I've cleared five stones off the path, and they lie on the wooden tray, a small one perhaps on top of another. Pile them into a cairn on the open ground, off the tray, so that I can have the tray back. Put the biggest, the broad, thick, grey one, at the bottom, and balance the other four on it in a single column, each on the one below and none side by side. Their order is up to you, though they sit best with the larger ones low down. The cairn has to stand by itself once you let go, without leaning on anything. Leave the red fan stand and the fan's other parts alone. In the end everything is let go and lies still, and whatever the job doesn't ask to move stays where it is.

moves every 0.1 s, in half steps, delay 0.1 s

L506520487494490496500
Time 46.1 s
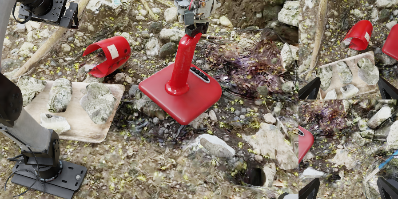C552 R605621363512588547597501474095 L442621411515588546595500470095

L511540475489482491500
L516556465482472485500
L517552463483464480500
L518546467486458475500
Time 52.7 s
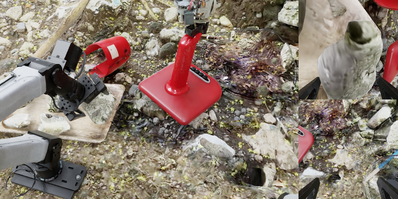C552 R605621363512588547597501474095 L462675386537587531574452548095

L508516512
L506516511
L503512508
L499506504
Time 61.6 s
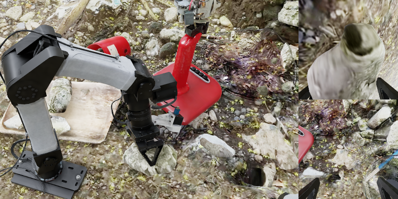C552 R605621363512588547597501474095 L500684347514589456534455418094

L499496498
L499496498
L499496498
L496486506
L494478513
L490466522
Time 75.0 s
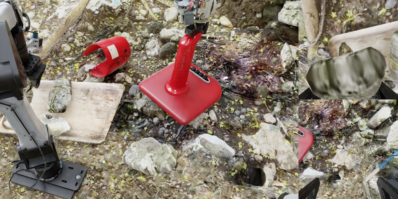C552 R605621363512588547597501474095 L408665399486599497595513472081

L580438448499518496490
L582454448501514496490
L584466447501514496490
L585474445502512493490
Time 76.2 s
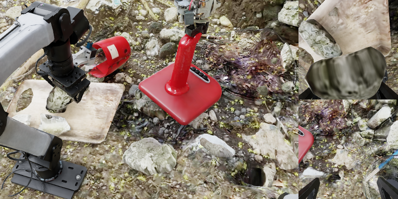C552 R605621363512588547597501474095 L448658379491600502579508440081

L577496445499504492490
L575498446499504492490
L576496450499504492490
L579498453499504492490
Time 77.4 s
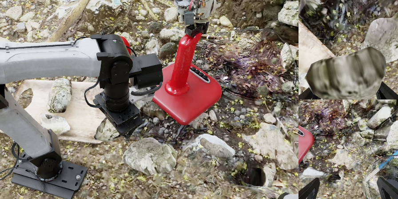C552 R605621363512588547597501474095 L484664356495600501561504421081

L577494466500504487490
L566492472499502490490
L549486482499500490490
L541490484499498492490
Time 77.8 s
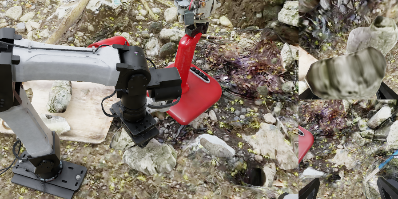C552 R605621363512588547597501474095 L493666352497600501558502418081

L533492485499500492490
L532494483500500494490
L532494483499500492490
L531492486499500492490
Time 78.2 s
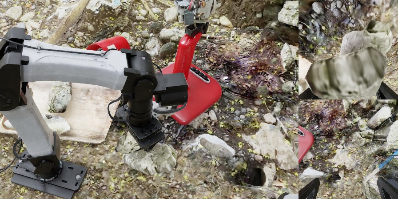C552 R605621363512588547597501474095 L495668350497600501557502418081

L529492486499500492490
L527494487500500494490
L527494487
L523490488
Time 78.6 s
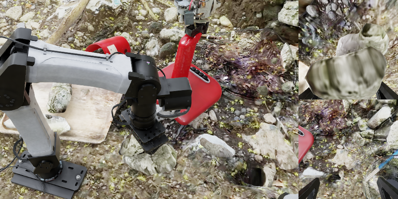C552 R605621363512588547597501474095 L498670349497600501557502418081

L520486491498500494490
L516482492498500494490
L515482493498500494490
L515480493500500494490
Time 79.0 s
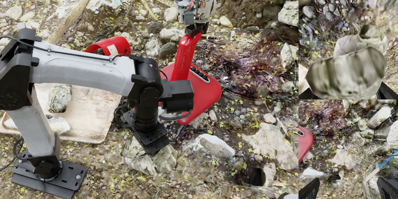C552 R605621363512588547597501474095 L498671349497600501557502418081

L515480493500500494490
L515480493500500494490
L515480493498500494490
L515480493498500494490
L513484494
L508488493
L506488494
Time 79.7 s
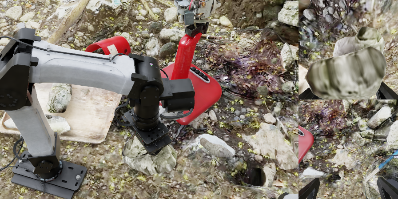C552 R605621363512588547597501474095 L499669349499600501557501418081

L506488494
L506488494
L506488494
L506488494
L504490494
L501492497
L499496498
hold
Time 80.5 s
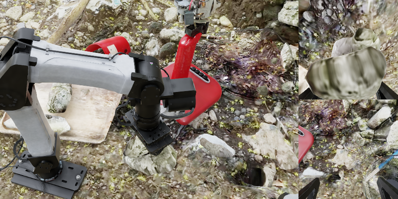C552 R605621363512588547597501474095 L500668348500600501557501418081

hold
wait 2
L499504496497500505490
L500510494493498511490
L499516492490498516490
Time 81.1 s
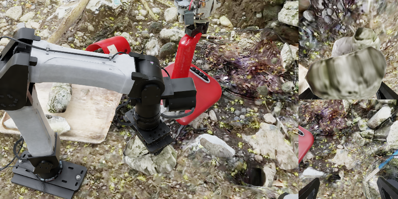C552 R605621363512588547597501474095 L500669348498600500557501418081

L497514492492498513490
L494514496494500508490
L491512499
L491510499
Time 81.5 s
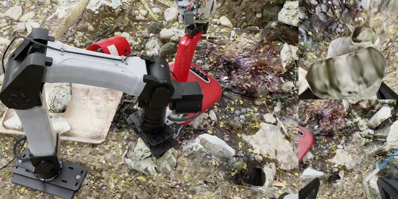C552 R605621363512588547597501474095 L501671347494600497557501418081

L491510499
L491510499
L492510501
L492510501
L492510501
L492510501
L492510501
L491508499
L491506499
L496504499
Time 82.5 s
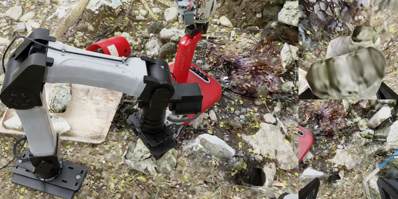C552 R605621363512588547597501474095 L501671347493600496557501418081

L496502499
L496502499
L496502499
L496502499
L496502499
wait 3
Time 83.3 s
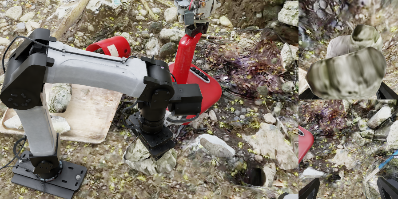C552 R605621363512588547597501474095 L500672347492600496557501418081

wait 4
L500504500501500502490
L498510501499500504490
L498510501
L498512501500498506490
L498512501500500506490
L500510500
L500506500
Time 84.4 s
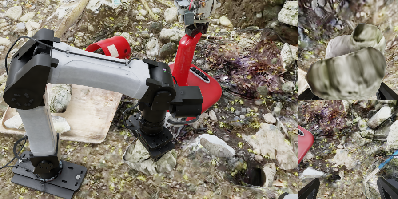C552 R605621363512588547597501474095 L500674347490599496557502418081

hold
hold
hold
L501502502501498502514
L501502502501498502514
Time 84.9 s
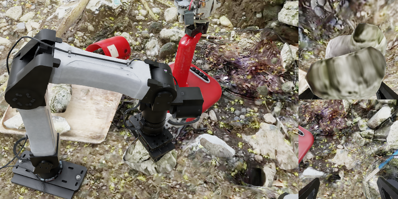C552 R605621363512588547597501474095 L500674347489599496557502418084

L501502502501498502511
hold
hold
hold
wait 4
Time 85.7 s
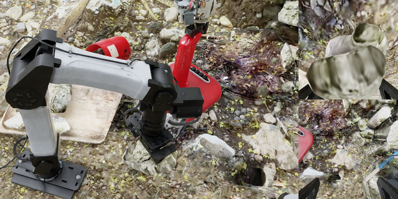C552 R605621363512588547597501474095 L500674347489599496557503418094

hold
hold
hold
hold
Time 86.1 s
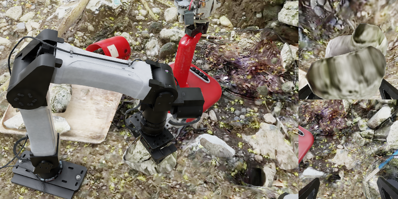C552 R605621363512588547597501474095 L500674347489599496557503418094

hold
L500482500
L503462501
L503434503
L499416504500498500500
L464428512501490502500
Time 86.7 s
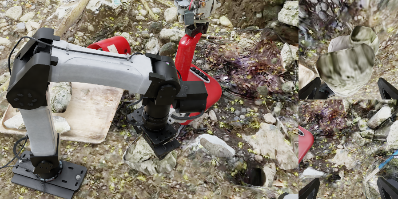C552 R605621363512588547597501474095 L503665347491600496557502418094

L428448519501480504500
L401462526504474505500
L422474518503480503500
L425484523503480503500
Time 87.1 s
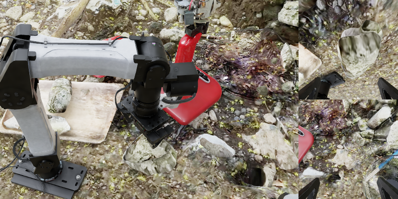C552 R605621363512588547597501474095 L494657350492600495566502424094

L423496530505476503500
L408500539506470504500
L428496530507478502500
L430496531508478499500
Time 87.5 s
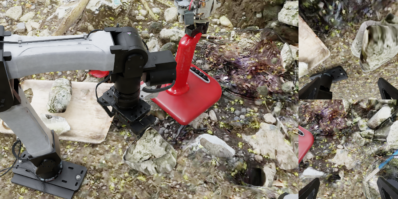C552 R605621363512588547597501474095 L483656355492600495575503434094

L428502537509476501500
L418506544509470501500
L415504549509470503500
L415506549509472503500
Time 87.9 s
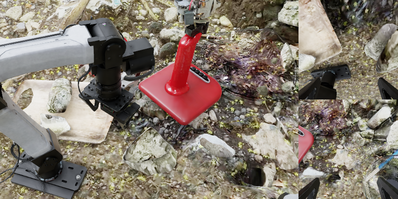C552 R605621363512588547597501474095 L473656361494600497586504448094

L421508547508474504500
L421510547508476504500
L422510551509476503500
L426510550510478505500
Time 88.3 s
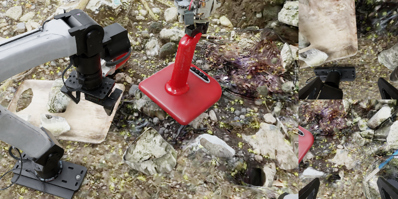C552 R605621363512588547597501474095 L461656370494600498594505467094

L429512553510480505500
L431512559510480505500
L430514563509480503500
L433516566510480505500
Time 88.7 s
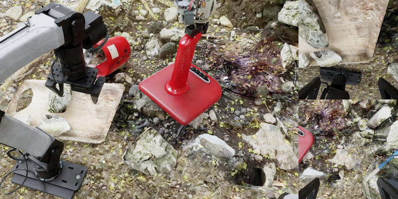C552 R605621363512588547597501474095 L450657378493600499599507485094

L437518569510482505500
L443516569510484505500
L456510559509490503500
L466508556511496503500
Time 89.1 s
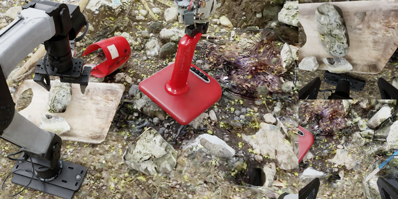C552 R605621363512588547597501474095 L441660386491600498600509499094

L473504553511498503500
L475504551511498503500
L478504547511498503500
L480502540511500503500
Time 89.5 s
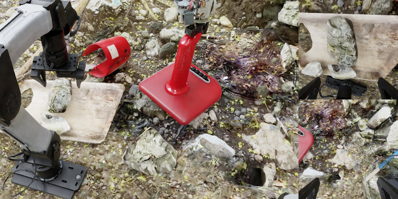C552 R605621363512588547597501474095 L438661392491600499600509503094

L480500536509500503500
L482500533509500503500
L483500531509500503500
L484500528508500504500
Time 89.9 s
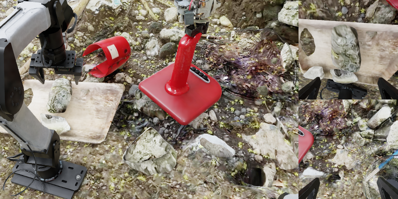C552 R605621363512588547597501474095 L436662395491600500599509505094

L484500528508500504500
L487498525508502504500
L490498520508502504500
L490496516509504503500
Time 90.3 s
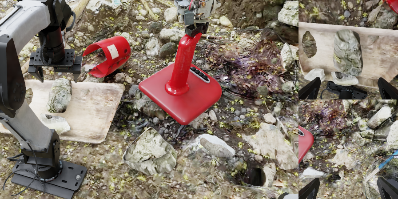C552 R605621363512588547597501474095 L435662397491600499599509506094

L492496515509504503500
L492496513508502504500
L492496513508502504500
L491496511508502504500
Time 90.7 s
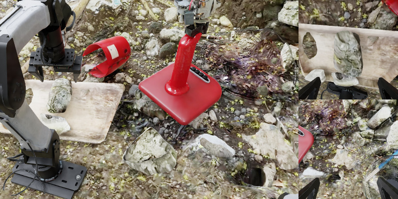C552 R605621363512588547597501474095 L434662397490600500599510506094

L491498511508502504500
L491498511507502502500
L493496511507502502500
L493496511507502502500
L493498511507502502500
L493496511507502502500
L493496511507502502500
L493496511507502502500
L495496510507502502500
L495496510507504502500
L495498510507502502500
L494498508505502503500
L494498508505502503500
L494498508505502503500
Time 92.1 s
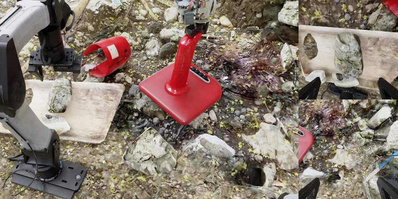C552 R605621363512588547597501474095 L434662398490600501599510506094

L494498508505502503500
L494498506
L494498506
L494498506
L494498506
L494498506
L496498506
L497498503
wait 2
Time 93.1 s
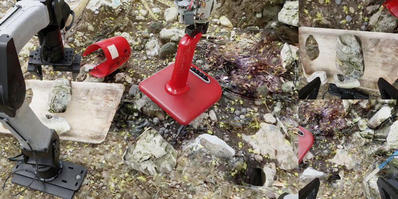C552 R605621363512588547597501474095 L434662399489599502599511505094

hold
L498516501
L496536501503500501500
L494556500
L492564501
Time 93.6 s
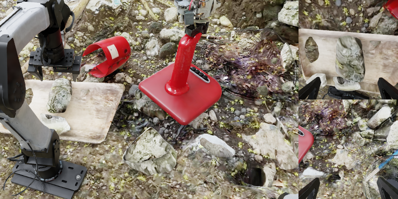C552 R605621363512588547597501474095 L433666399489599503599511505094

L494546506
L495540510
L497538509
L497542503
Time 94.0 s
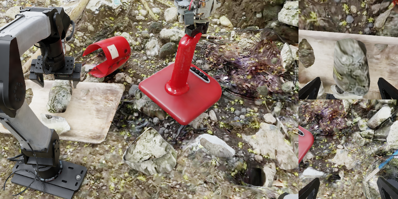C552 R605621363512588547597501474095 L432672399489599504599511506094

L498538501
L498530501
L499528498
L499530496
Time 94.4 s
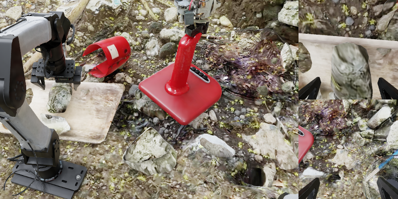C552 R605621363512588547597501474095 L432675400489599506599511506094

L498534494
L497534492
L498530494
L498522494
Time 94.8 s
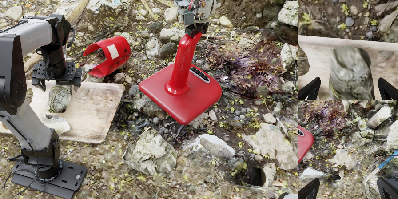C552 R605621363512588547597501474095 L431678400489599506599511506094

L500518494
L499516492
L499518490
L499518490
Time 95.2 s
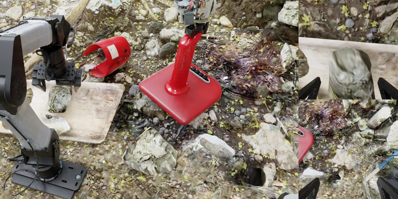C552 R605621363512588547597501474095 L431678401489599506599511506094

L499518490494502500500
L501516489494502500500
L501516489494502500500
L501516489494500500500
L501516489494500500500
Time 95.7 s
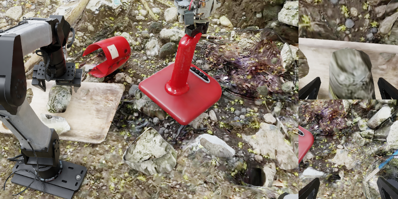C552 R605621363512588547597501474095 L431678401489599507599511505094

L501516489494500500500
L501516489494500500500
L501516489494500500500
L500516487494500500500
L501512489
L500508494
L501504497
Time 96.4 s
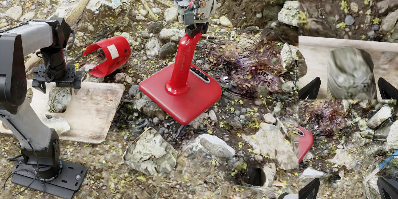C552 R605621363512588547597501474095 L431680400489599505599511505094

L501504497
L501504497
L501504497
L501504497
L501504497
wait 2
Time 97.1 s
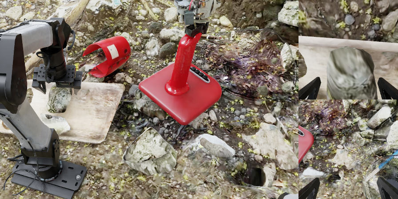C552 R605621363512588547597501474095 L431680400489599504599511505094

hold
L501502497498500501460
L501502497500500500460
L501502497500500500460
L497500499499500503460
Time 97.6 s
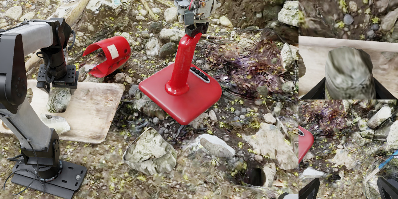C552 R605621363512588547597501474095 L431680400489599504599510505070

L497500499499500503460
L497500499499500503460
L496482501501500502490
L497462503503500503490
L514446498507498502490
L532432487509498501490
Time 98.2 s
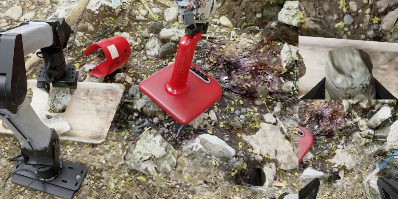C552 R605621363512588547597501474095 L431679399489599503599511505070

L550426473511496501490
L563422467514492498490
L560428465514488498490
L559432462513484496490
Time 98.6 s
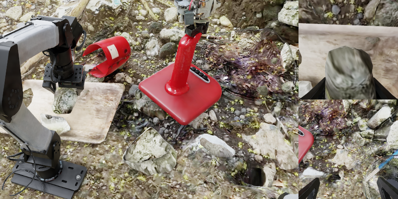C552 R605621363512588547597501474095 L441673393489599505599511503070

L560436459511484496490
L562434458513482496490
L544442473513482496490
L543444471513482496490
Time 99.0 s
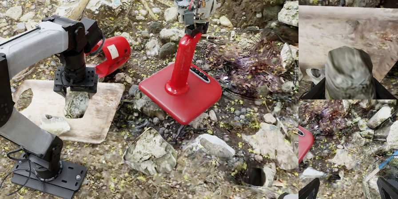C552 R605621363512588547597501474095 L451668386490599506599510504070

L548444465513480494490
L560438457513482494490
L547444470512484492490
L544446468512482492490
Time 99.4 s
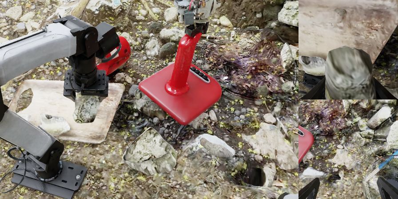C552 R605621363512588547597501474095 L460664380490599508599510507070

L547446463510480492490
L560442453510482492490
L546448468510484491490
L544454468508480493490
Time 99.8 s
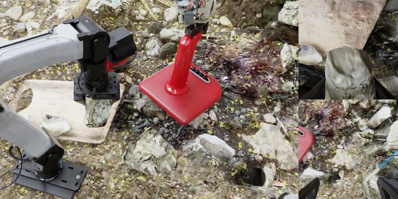C552 R605621363512588547597501474095 L469660373492599511599507510070

L547458463507480496490
L560454453507482496490
L548458465506484492490
L542460467506482494490
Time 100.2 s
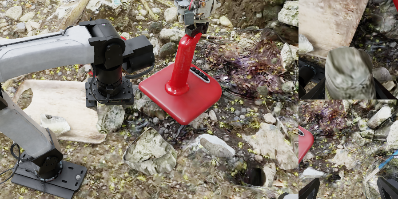C552 R605621363512588547597501474095 L478657367492599512599506513070

L544462462504480494490
L560460451505484496490
L547464463504486494490
L543470465504484494490
